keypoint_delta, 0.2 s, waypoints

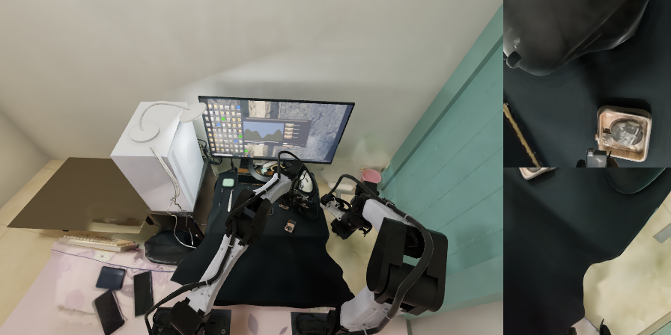R 295 776 344, -15 97 20, 79 0 61, 12. L 152 876 530, 16 96 23, -45 28 -85, 10. Camera 930, -1 78 63, 100 1 0

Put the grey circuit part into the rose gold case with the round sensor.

R500500500503500503496500498 L498528497495500497491504490
